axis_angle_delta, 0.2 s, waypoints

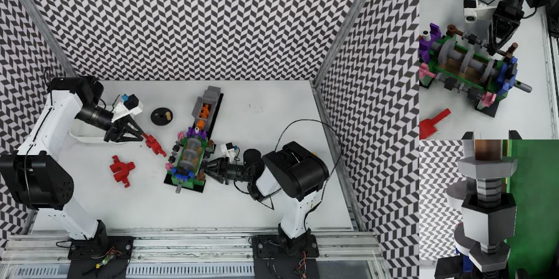R 252 -35 70, 22 96 -17, -4 -17 -98, 29. L 288 168 240, -10 -78 -61, -96 -9 27, 24. Camera -119 -39 880, 52 -1 -85, -1 -100 1

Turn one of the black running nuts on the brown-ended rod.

right position: 0.7 0.2 0.3; rotation: 0.27 -0.10 -0.96 1.5; gripper: 2.9
left position: -0.9 0.0 0.2; rotation: 0.00 1.00 0.00 2.4; gripper: 2.5
